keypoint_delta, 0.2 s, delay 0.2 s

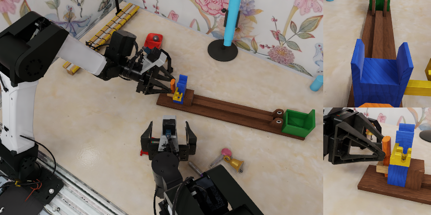R 16 632 355, 3 13 99, 100 -2 -3, 93. L 18 640 509, 93 27 -26, -25 -5 -97, 46. Camera 714, -1 83 55, 100 1 0

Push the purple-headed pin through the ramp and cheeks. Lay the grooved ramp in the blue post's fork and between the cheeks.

R500500500 L501497501499496494504492502
